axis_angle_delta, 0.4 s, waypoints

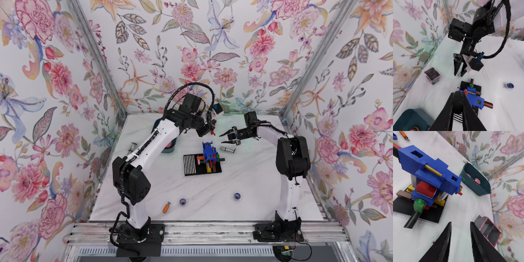R 435 -84 127, 4 88 -47, 81 24 54, 32. L 384 -6 294, 37 -66 -65, -91 -39 -12, 15. Camera -124 71 882, 63 -1 -77, 0 -100 1

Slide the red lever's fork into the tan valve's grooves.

right gripper: 3.3
left position: 2.6 1.1 -4.6; rotation: 0.28 0.56 0.78 24.1; gripper: 0.0
